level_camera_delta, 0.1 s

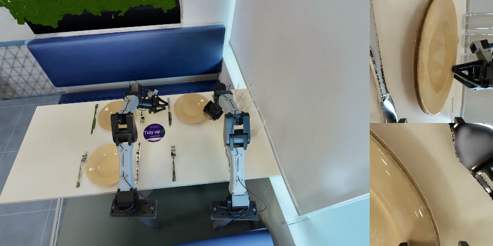R 118 947 676, -32 93 20, 75 37 -55, 43. L -134 905 720, 90 41 17, 42 -91 -1, 40. Camera 972, -2 83 55, 100 2 0

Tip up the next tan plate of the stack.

R493525501493502495499 L500500500500500500501
